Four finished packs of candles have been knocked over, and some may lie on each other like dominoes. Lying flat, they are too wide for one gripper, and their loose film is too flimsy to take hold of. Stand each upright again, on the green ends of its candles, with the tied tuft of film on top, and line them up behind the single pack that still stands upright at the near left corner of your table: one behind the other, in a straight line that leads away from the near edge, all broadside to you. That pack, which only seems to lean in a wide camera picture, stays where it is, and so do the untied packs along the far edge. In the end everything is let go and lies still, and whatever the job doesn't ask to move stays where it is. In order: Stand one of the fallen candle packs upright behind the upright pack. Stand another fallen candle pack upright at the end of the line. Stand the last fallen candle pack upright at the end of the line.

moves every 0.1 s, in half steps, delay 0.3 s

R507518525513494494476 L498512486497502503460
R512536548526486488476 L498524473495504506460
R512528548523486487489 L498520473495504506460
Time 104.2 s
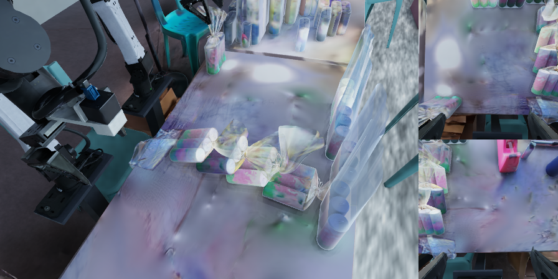C549 R455578316544589485464502407092 L496578429547587483460503408092

R518522559528484481500 L497526463493506506460
R522524568531482478500 L498538452490506509460
R518520559528484483500 L498536459492506509479
R516516562530484483500 L495538454491504511500
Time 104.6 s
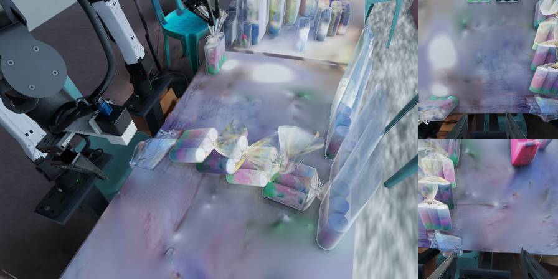C549 R456584321545589496468512406069 L495581426544588482458502409031

R519516565531482478500 L496546443489506512500
R516518568532482480500 L492552440488506514500
R515514571532482480500 L489554436488506516500
R515510571532482480500 L488552431488506514500
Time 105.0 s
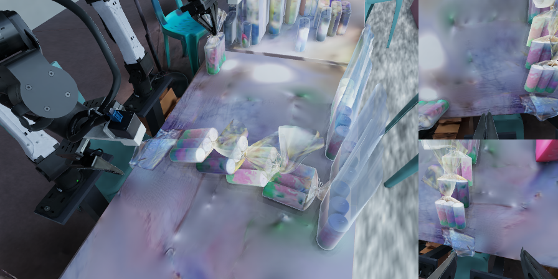C549 R457590328551585511475527407069 L495588420538590478454498411000

R513510571532482480500 L487554427486508515500
R510500555526486484500 L488538447489504512500
R506502557528486483500 L486540448489504512500
R508506562530484481500 L489542441488506510500
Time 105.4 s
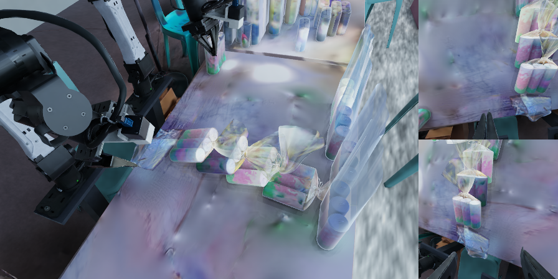C549 R459595336555579528485542410069 L494597410531591472450491414000

R507510567532484482500 L484548438489508512500
R507516571539480482500 L482558441491506513500
R508524575544478481500 L482562445495506512500
R507538571549476481500 L483560457500504513500
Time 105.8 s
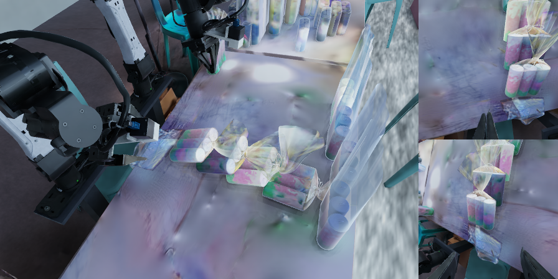C549 R460599343557571541495553415069 L492605401526591467447485416000

R507542565551476481500 L485552469502502512500
R504528549542480486500 L492534479500500506500
R503522539528486490500 L493534483
R507516529515492487500 L494538485
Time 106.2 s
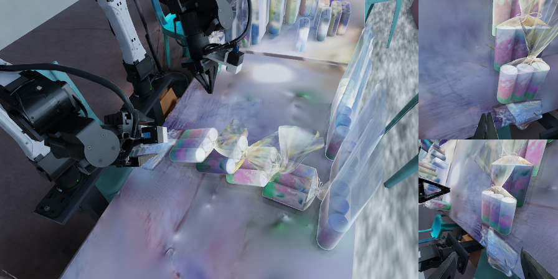C549 R461607351558557558507568427069 L490615394519592466445481419000

R506522525510494493500 L492542488
R501522523510496499500 L493536490
R501514518509498502500 L495528491
R500512515509498502500 L496522493
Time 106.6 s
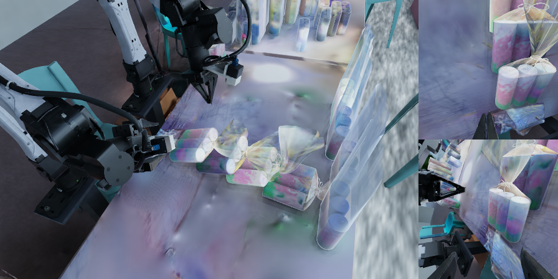C549 R461613355557547567515574435069 L489620392518592465445480419000

R502510514509500502500 L498520492
R502512512509500502500 L498520492
R500512515509500503500 L498520494
R500512513509498503500 L498520494
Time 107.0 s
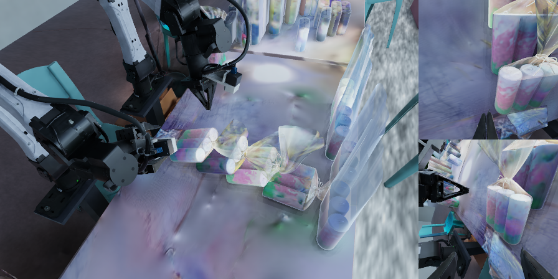C549 R462617357557546568516574435069 L488625390517592465445480419000

R502510512507498502500 L498518494
R501504510506498500500 L498512494
R501498510506498500500 L501508496
R500496508506500500500 L501504498
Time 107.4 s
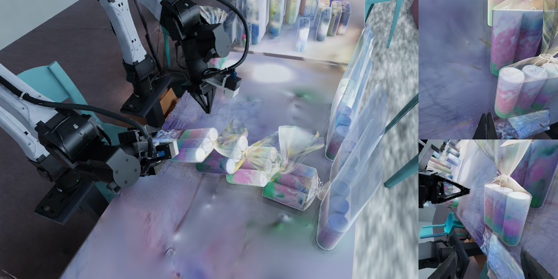C549 R462620358557546568516575436069 L487628390517592465445479419000

R500496508506498500500 L501504498
R500494508507498502500 L501504498
R500494508506498500500 L501504498
R500492506
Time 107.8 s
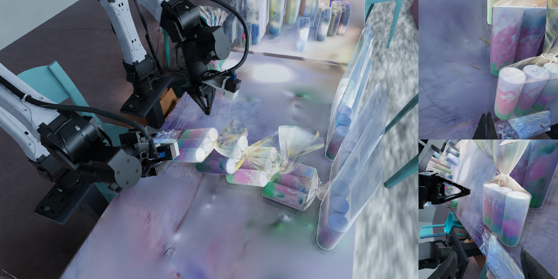C549 R462621358557546568516575436069 L487629390517592465445479419000

R502494506
R501496504
hold
hold
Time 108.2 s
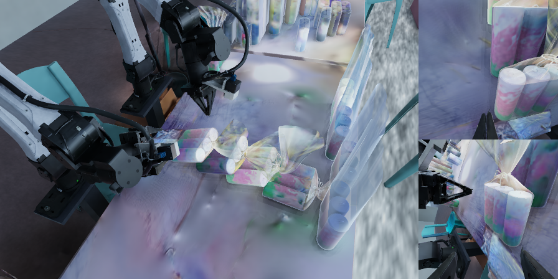C549 R462621359557545569516577438069 L487629389517592465445479419000

hold
hold
R515526494498502501500 L502530499
R528552490501502502500 L503558497
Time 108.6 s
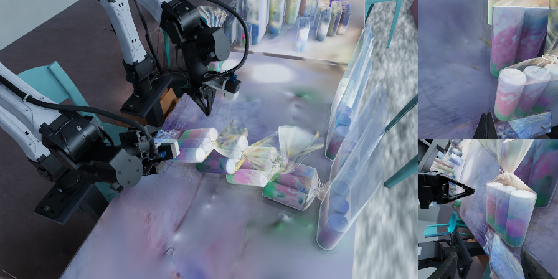C549 R462620359556544570516577439069 L487630389517592465445480419000

R517552495503502510500 L497556503
R511558497503502511500 L493556504504502505500
R521558492 L498556499
R524570489500502506500 L494554502
R518574490499504511500 L485548506506500505500
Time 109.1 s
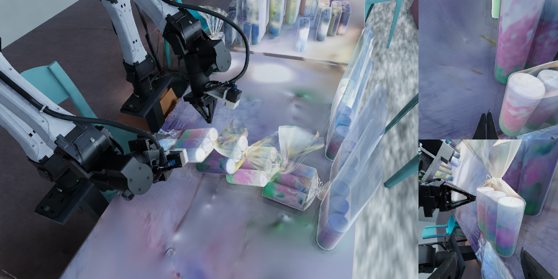C549 R466626358557543570516577439069 L487637389517592465445480419000

R511554495497504511500 L485528505506500507500
R502536499495504512500 L485520505506500507500
R501520504496504507500 L489508499
R504514505495504506500 L493498492501498502500
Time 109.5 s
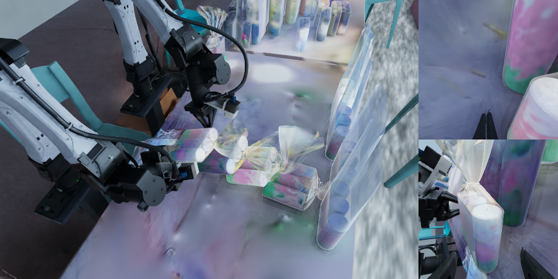C549 R471635356557543570517577439069 L487646389516593466445480419000

R504512513498504507500 L497490482498498499500
R506508519500502506500 L500484473496498495500
R506508525502502506500 L504484470494500495500
R507506525 L505482469492500494500
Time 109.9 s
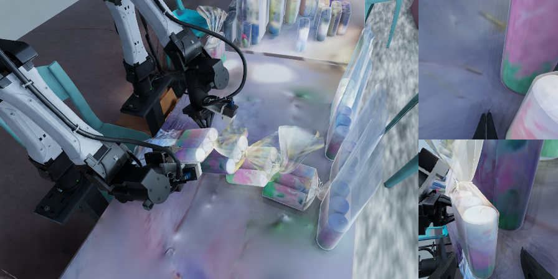C549 R472637357557544569516577438069 L484648388514594468445480419000

R505506524502502506500 L507480473491500497500
R503506518502502506500 L505480474489502499500
R502502514 L505480475489502499500
R500502513501500504500 L503480474489504499500
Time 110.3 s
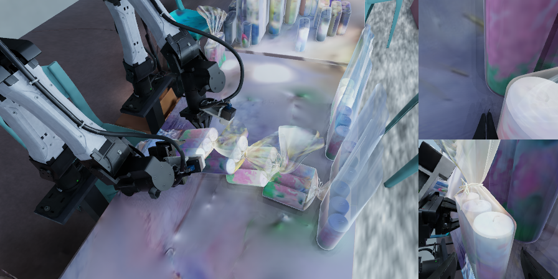C549 R474637362556543571518577439069 L483648385515593466444480419000

R495488512502500501500 L503480476489504499500
R491476511501500498500 L504480478490504501500
R489466512503498497500 L504480478490504501500
R493468511503498495500 L504480478490504501500
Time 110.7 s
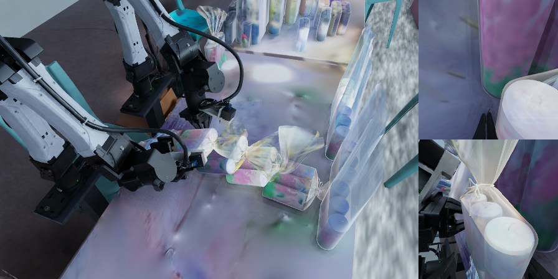C549 R475636365555542573518579441069 L483647384515593465444479420000

R498468513503494491500 L504482480492504500500
R497470520507492489500 L504482480492504500500
R499468525511490488500 L504484484494502500500
R499468532515486487500 L503488489494502500500
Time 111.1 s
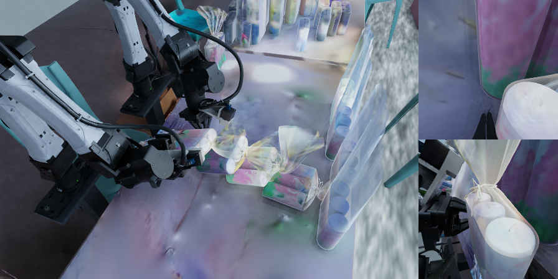C549 R473634366555542572516580442069 L483647384515592465444479420000

R496470530516486489500 L501490489
R496478528515486494500 L502490493496502499500
R496488528513488496500 L503492497498500499500
R497494526511490497500 L506494500499500498500
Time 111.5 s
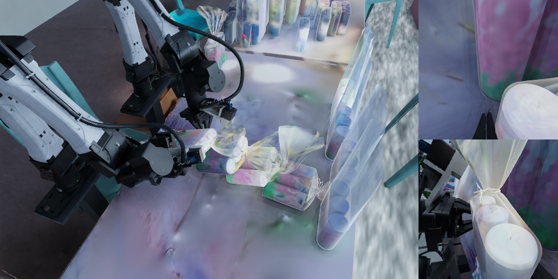C549 R474633366556539573519580443069 L484647383516592465444479420000

R496500520511494501500 L507494504501498498500
R494500514509494502500 L507494504
R491500513507496502500 L507494504
R491498513504494501500 L507494504
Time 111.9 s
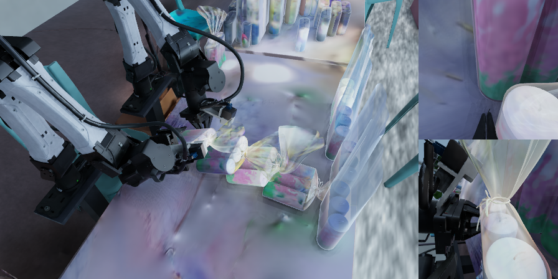C549 R475631369555533576524581447069 L484647383515592464444478420000

R491498511504494501500 L507494504
R493498511504494501500 L507494502
R493498511504494501500 L505496503
R494498508 L503498503
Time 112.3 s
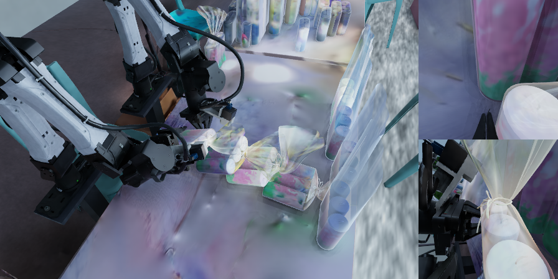C549 R475631369555532577524582448069 L484647383515592464444478420000

R495498506 L502498501
hold
hold
hold
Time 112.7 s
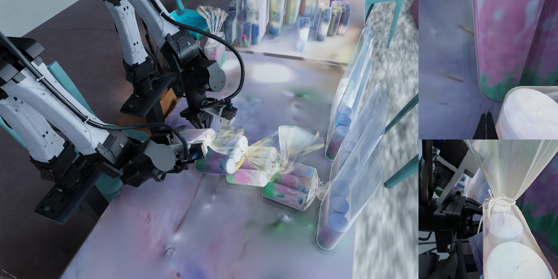C549 R475631370553531579524583450069 L484646383516592464444479420000

hold
R502500499498500499460
R502502499498500499460
R504502499499500498460
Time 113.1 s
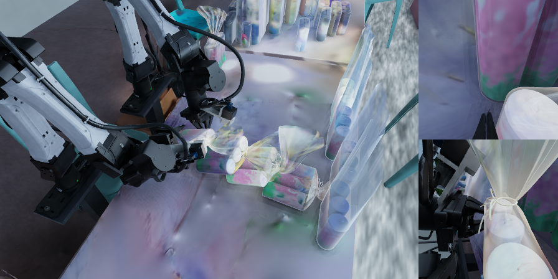C549 R474631370553531579524584451069 L484646383516592465444479420000

R508500498499500496463 L496498495
R508500498499500496464 L497498497
R508498498499502496464 L497498497
R508480500 L499498502
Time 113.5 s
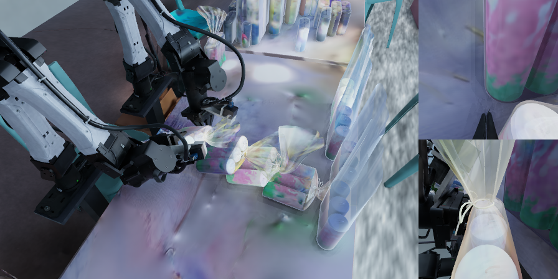C549 R474632371552532579523584451038 L485646384517592466445480419000

R504464501 L502500506500500500500
R506440500 L509484524
R513414500498504492490 L519468542
R524386495496504487490 L531436554
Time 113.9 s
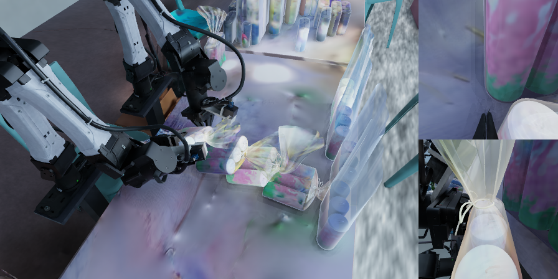C549 R474633371552533579522584451038 L485646384517592466445480419000

R532368488495506485490 L534414552
R547380505492498473490 L533416555503500489500
R559400524490492466490 L532430559508498483500
R554428528491490469490 L525456555510498485500
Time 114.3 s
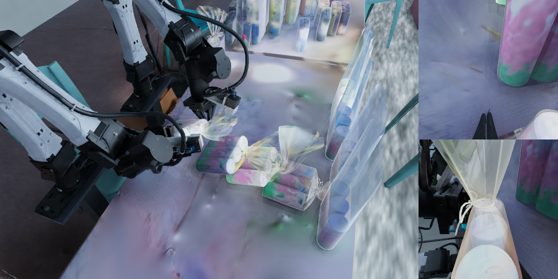C549 R472627373549535580518586452038 L486642389514593466447478418000

R558452535490492474490 L522462560512496484500
R567470543488490472490 L521460569516494485500
R573476547486490473490 L520454573516492483500
R574478551485492471490 L520446573515492479500
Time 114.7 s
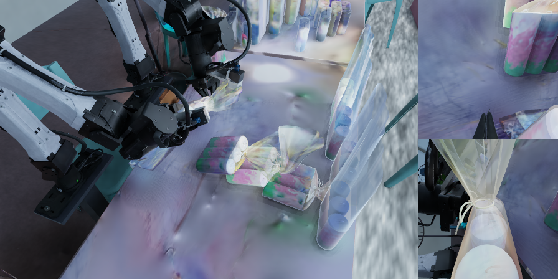C549 R477613378547531583533581451038 L490627397520591465446480418000

R574474553486492467490 L517446576517492480500
R575474557485492465490 L513444578517492480500
R560474534490498472490 L513462559516494485500
R559472537489500470490 L508460556514496485500
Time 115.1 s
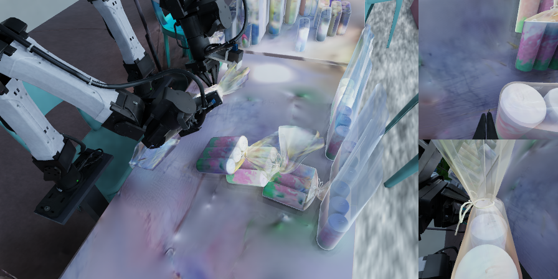C549 R484614389541530586545575452038 L492619406528591468448487416000

R563470544490500466490 L506454561514494485500
R572470560490496461490 L505440567513494481500
R561470542493500469490 L507452552511496482500
R559472543493502469490 L508452541508498483500
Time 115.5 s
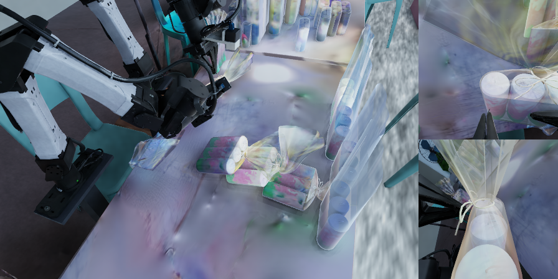C549 R489615398537530588556568453038 L493610414536589472449493414000

R561466551494502464490 L508448535506500484500
R568464565492500459490 L512434534502502479500
R558466547494504466490 L509448524501504483500
R557466546496506466490 L508452514498506486500
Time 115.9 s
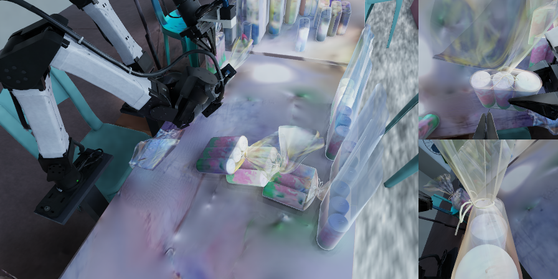C549 R493617409534529589566560455038 L494600420546585473450500413000

R562462553497506461490 L511454507494508487500
R566460568496504459490 L514444504491508484500
R555460550498506465490 L509460503495506489500
R554460549499506463490 L504458505495506489500
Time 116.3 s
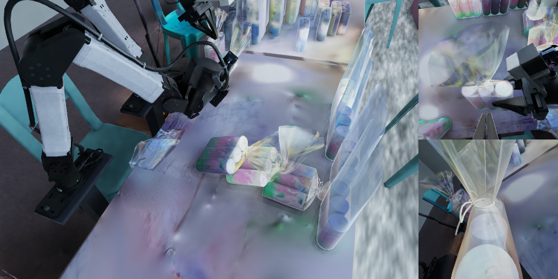C549 R497618420533527591575550458038 L496590423555578470449503414000

R558456554501508460490 L501454510494504487500
R562456569500508456490 L502442514493502483500
R550456550500510465490 L499460511495502489500
R550458550502510464490 L500484506
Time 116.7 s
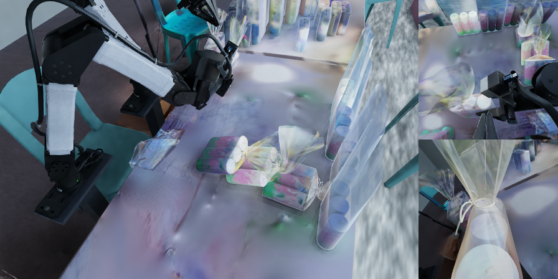C549 R500619431531524592583540461038 L498581423560571464446503416000

R556456554503512460490 L500506506
R560458568503512455490 L502512508
R551470574501512456490 L503512510504498505500
R549480573499514454490 L503512510504498505500
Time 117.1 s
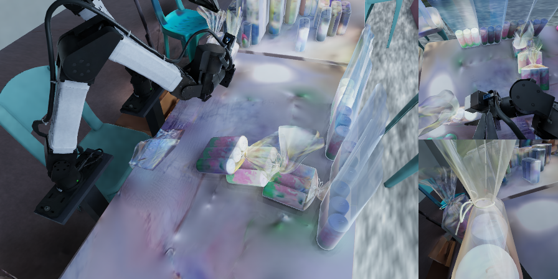C549 R501620441530522593588530464038 L497574423565565460445504417000

R551484566500516456490 L507510508
R553486553502516464490 L506508507
R552482543505514474490 L505506503
R551476531506514479490 L503504503
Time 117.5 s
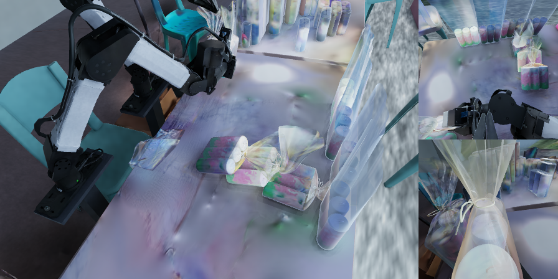C549 R503624456530517594594513467038 L497574424564565460445503417000

R550466521508514483490
R545460518508514483490
R542458515508512483490
R539458513508512485490
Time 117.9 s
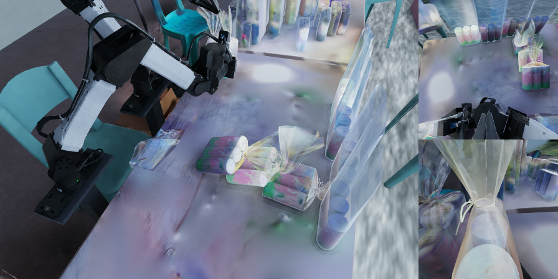C549 R504632465530517594595506469038 L498575424564566460445503417000

R537460512508512485490
R538460509509514487490
R536462510509512487490
R536466510507512488490
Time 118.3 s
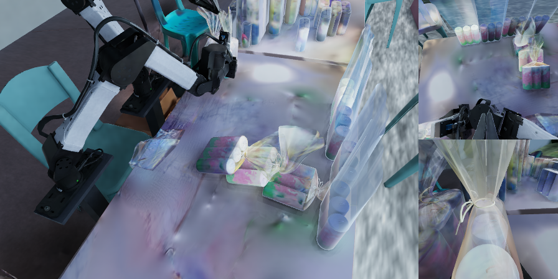C549 R505634468529517594595505470038 L498575424564566460445503417000

R535466506507512488490
R536466502507514489490
R535466500505514490490
R535466500505514490490
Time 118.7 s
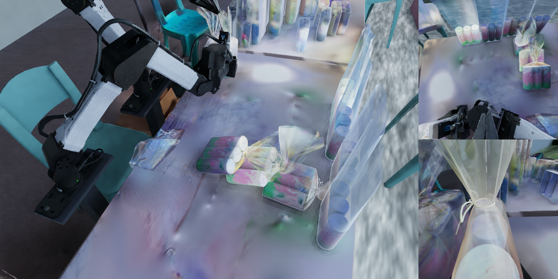C549 R505634469528516595595504471038 L498575424564566461445503417000

R535464498505514490490
R535464498505514490490
R532466497506512492490
R526468496506510492490
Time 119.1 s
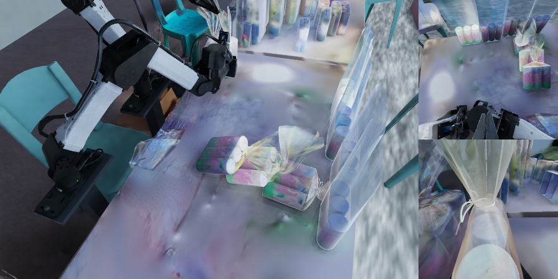C549 R505634470528515595596504471038 L498575424564566461445503417000

R517478495505506494490
R509490495
R505494496
R503494497
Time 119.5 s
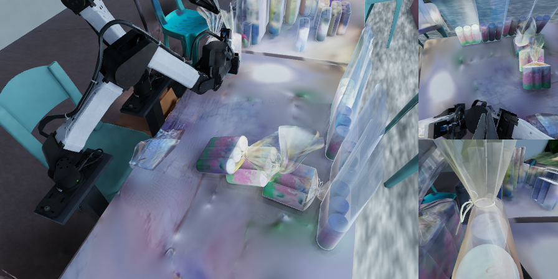C549 R508631471533512594594501466038 L498575424564566461445503417000

R502496499
R500496500
R498496501
hold
hold
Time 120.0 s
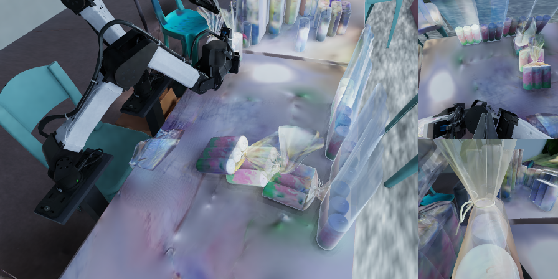C549 R508631471534512593594500466038 L498575424564566461445503417000

R495512506
R495526510
R496528507
R496538507
R494536508497498503490
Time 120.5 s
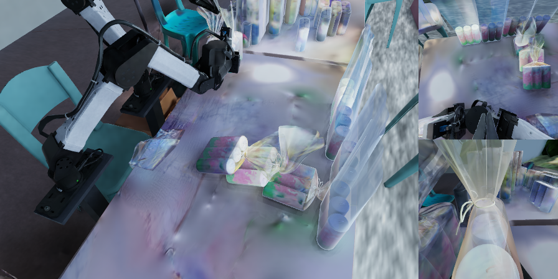C549 R509630471534510593594499466038 L498575424564566461445503417000

R494526508
R494520508499498502509
R492522509
R492526507
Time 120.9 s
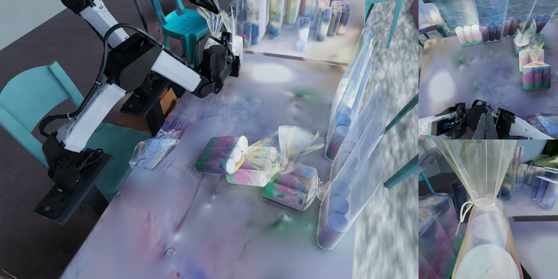C549 R509635471534511593594500466038 L498575424564566461445503417000

R491528505
R491528505497498503518
R491526505497498505518
R494532502496498507513
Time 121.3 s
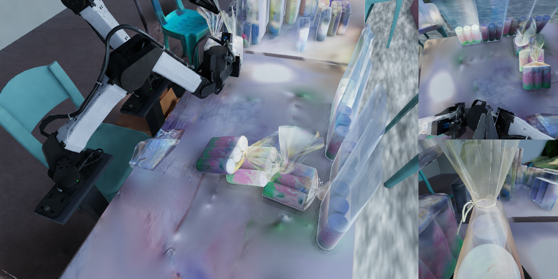C549 R509635471534510593594499466038 L498575424564566461445503417000

R495540497493498511505
R495542497493498511500
R493548496491498511500
R491552497491498513500
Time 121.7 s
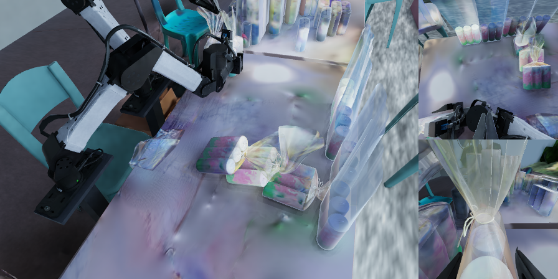C549 R510631472535506594594497465058 L498575424564566461445503417000

R491554497491498513500
R491552497491498511500
R491552497491498513500
R491548497493498511500
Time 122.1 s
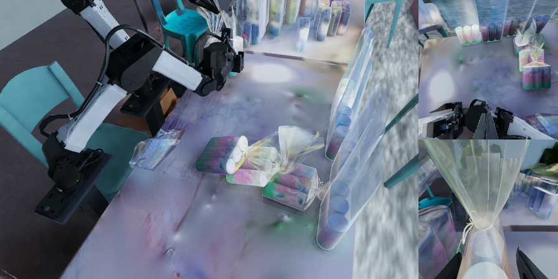C549 R511630472535506594594496465059 L498575424564566461445503417000

R493542496494500508500
R493534496494500508500
R494524495495500506500
R494518495
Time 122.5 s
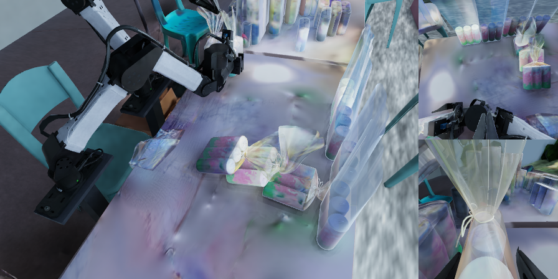C549 R510633472534508594594498466059 L498575424564566461445503417000

R495514497
R497510497
R499504498
hold
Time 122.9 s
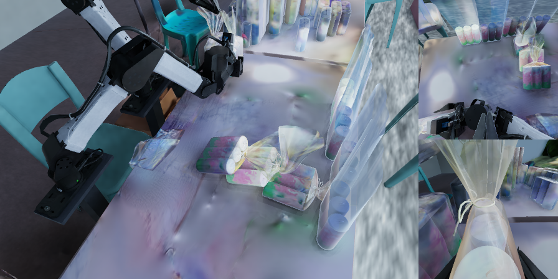C549 R510636472534511594594500466059 L498575424564566461445503416000

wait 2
R495498491
R493494483
R489484470501504498500
R487460462505504494500
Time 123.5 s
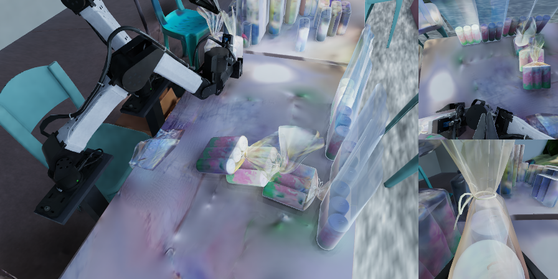C549 R509637472534512593594500466059 L498575424564566461445503416000

R485434444506506492500
R490404430507510489500
R498404444509508489500
R503406441507502496509 L499500498
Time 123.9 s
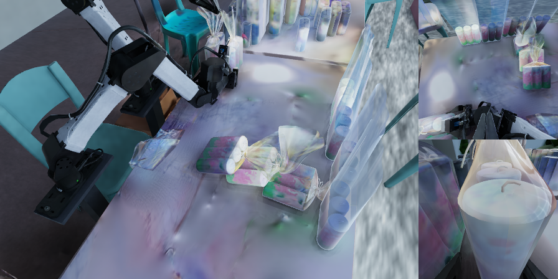C549 R504645467533517593594504466059 L498575424564566461445503416000

R501416433504496507509
R498422423503494511505 L501500496
R501416420505494511500 L502502491501500502500
R497420420504496513500 L503504489499500504500
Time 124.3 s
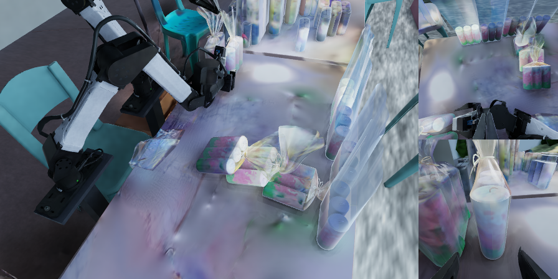C549 R501641457535518592593506463066 L498575424564566461445503416000

R494424423504496513500 L504504486500502506500
R496426422506498513500 L506508479498502509500
R497426420506500513500 L508512472499504511500
R496432418506502513500 L510516470498504513500
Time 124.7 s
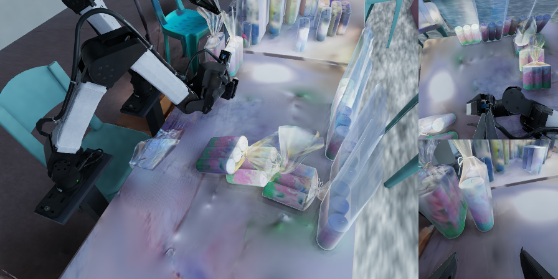C549 R501637442532526591591518463068 L498575424563567461445503417000

R496430418505504511500 L513524465499504517500
R496430418505506511500 L513530459500504521500
R496432418505506511500 L513534454501504523500
R498436444507504502500 L509524468500500515500
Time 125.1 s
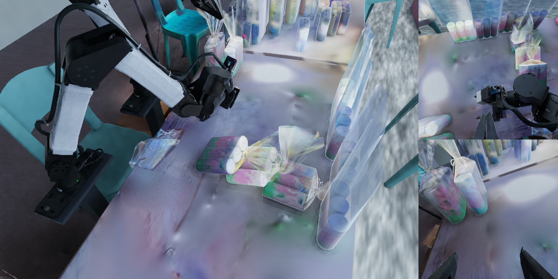C549 R501634428530532590586531460068 L500577420557571459442500418000

R496438443507504502500 L510530464500500515500
R489442436506506507500 L512536455501500516500
R491438419507510508500 L516548443502502522500
R498436438506508500500 L517538458501500516500
